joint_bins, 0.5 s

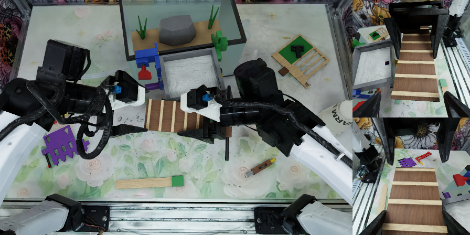R joints 36 74 59 -24 -44 -32, 218 -4 247, 6 89 -44, 100 -4 7, 72. L joints -19 73 73 -59 51 60, 226 89 274, 5 -84 -54, -99 2 -12, 87. Camera -1 3 844, 34 2 -94, 1 -100 -2

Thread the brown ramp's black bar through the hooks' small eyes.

128 128 128 127 128 128 84 123 135 132 128 128 127 236
